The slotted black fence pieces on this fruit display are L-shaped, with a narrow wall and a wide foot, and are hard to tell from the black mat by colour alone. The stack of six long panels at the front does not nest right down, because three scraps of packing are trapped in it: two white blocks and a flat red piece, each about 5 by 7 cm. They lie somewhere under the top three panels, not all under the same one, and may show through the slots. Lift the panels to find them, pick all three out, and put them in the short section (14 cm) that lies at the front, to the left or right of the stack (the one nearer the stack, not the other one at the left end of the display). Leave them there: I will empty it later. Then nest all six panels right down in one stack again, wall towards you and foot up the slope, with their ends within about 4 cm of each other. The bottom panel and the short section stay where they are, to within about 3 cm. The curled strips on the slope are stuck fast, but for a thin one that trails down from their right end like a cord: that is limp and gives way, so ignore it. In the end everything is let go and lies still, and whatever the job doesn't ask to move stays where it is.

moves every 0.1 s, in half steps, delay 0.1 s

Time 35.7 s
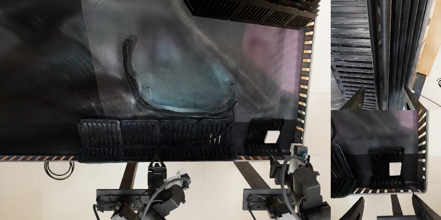C600 R605728170500593537600501500070 L499751159498584555500555416052

hold
hold
hold
L500500500500500500460
L500500500500500500460
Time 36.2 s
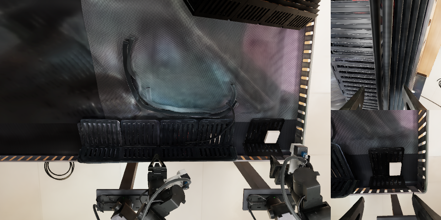C600 R605728170500593537600501500070 L499751159498584555500555416042

L500488506504500499467
L501474513510500501482
L499464518515500500483
L500452523521500500483
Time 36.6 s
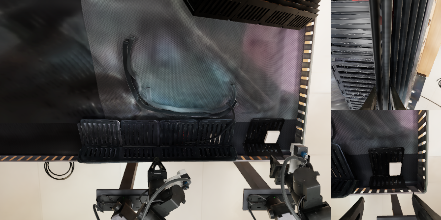C600 R605728170500593537600501500070 L499751159498584555500555416018

L500452523518500501490
L500454523518498501490
L498456522518498501490
L497460520518496501490
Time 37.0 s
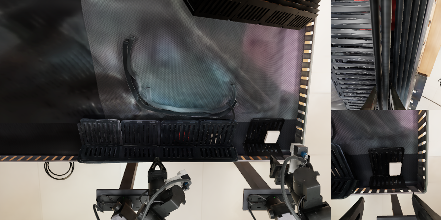C600 R605728170500593537600501500070 L500750159499583555499555417017

L497460520519496499490
L496460522517496498490
L494464521516494500490
L493470519515494500490
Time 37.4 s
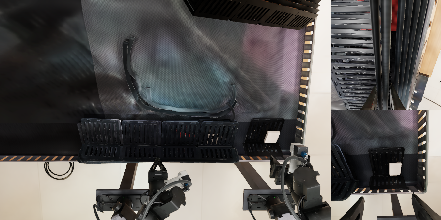C600 R605728170500593537600501500070 L500748160500582557498557418017

L492482512510494503490
L494492507506496502490
L499498504
hold
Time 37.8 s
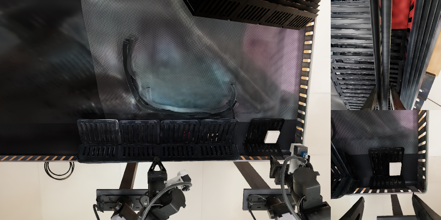C600 R605728170500593537600501500070 L499745162498579561499561421017

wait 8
L497486503
L496468507
L487426523
L482394541
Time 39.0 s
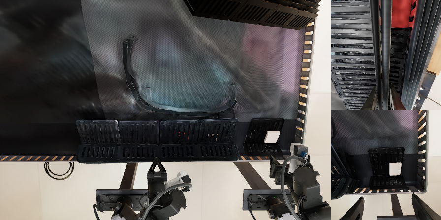C600 R605728170500593537600501500070 L499742162497579561500561421017

L456394569
L437410584498506501490
L416434595490510506490
L411444598486516506490
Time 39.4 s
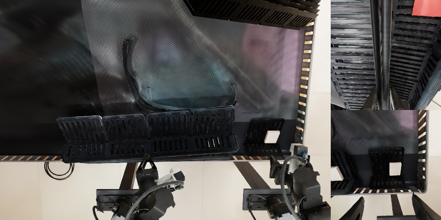C600 R605728170500593537600501500070 L489724174495577564507564423017

R484508500 L416444601485522502490
R465516499 L424438603488526497490
R421538495 L441444594493528494490
R391560495499506498500 L454450583496528493490
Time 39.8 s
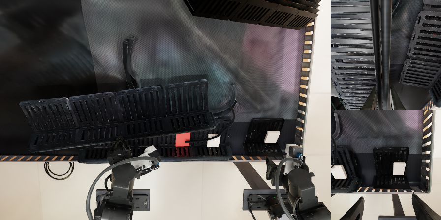C600 R599728170497592538600502504070 L469713192489581558508559419017

R370584489495512495500 L478466556494526490490
R369592487496518493500 L497478541497524489490
R372590489498520493500 L513490520499522487490
R379586494500522494500 L520494510499520487490
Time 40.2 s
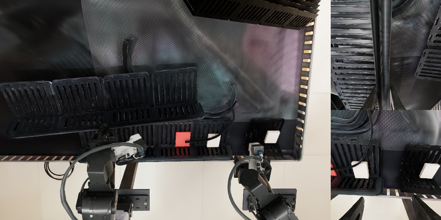C600 R574739167495593536600502509070 L461708201489582556504557418017

R406586509503520497500 L522498504499518487490
R425580525506518500500 L520498503499514487490
R461564527507516498500 L519500505499512487490
R481550522505512495500 L517500505500512485490
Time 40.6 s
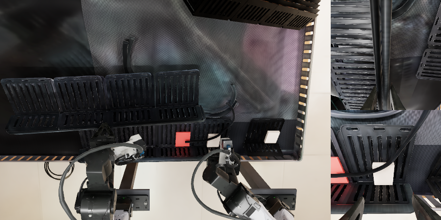C600 R556753167497594535600501504070 L462707202491582556501557418017

R495528517505508495500 L518500503499512487490
R505516512505506495500 L518500501499510489490
R508510510504504495500 L518500501500508492490
R508508508504504495500 L512500501500506494490
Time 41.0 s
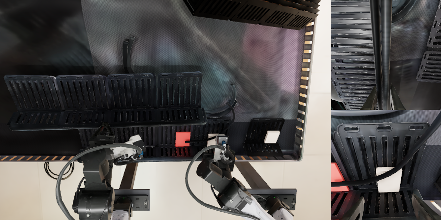C600 R554757169498593536600501501070 L463707202496583556501556417017

R508508508503504497500 L508500500
R506508508503504497500
R507508506
R507508504
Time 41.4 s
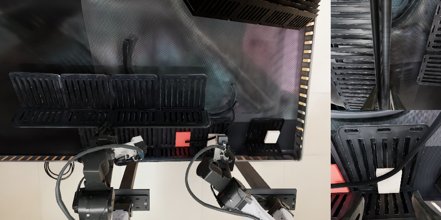C600 R554757169499593537600501501070 L464707202500583556500556417017

R506506502
R506506502
R504506499
R505506497
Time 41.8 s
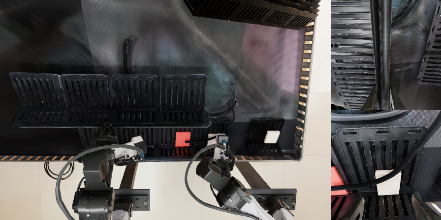C600 R554758170500593538600500500070 L464707202500583556500556417017

R505506497
R504504499
R502502499
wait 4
R501516502
R505532504
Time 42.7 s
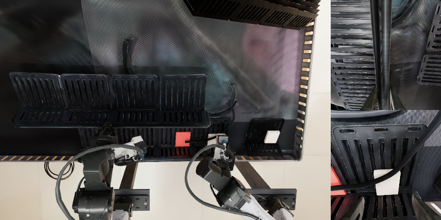C600 R554758170500593537600500500070 L464707202500583556500556417017

R508544510
R510548517
R505538518
R500528515
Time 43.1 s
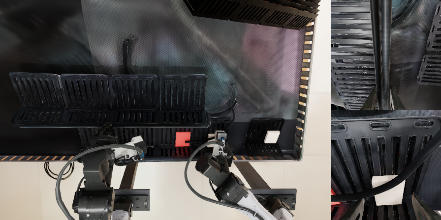C600 R554765171500592538600501499070 L464707202500583556500556417017

R498514508
R498506506
R499500504
R501500504
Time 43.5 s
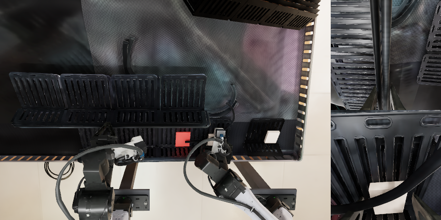C600 R554768172501593538600500499070 L464707202499583556500556417017

R499500504
R499500504
R499500504
hold
hold
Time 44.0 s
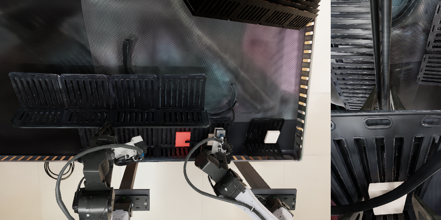C600 R554768172501593538600499500070 L464707202499583556500556417017

hold
hold
hold
hold
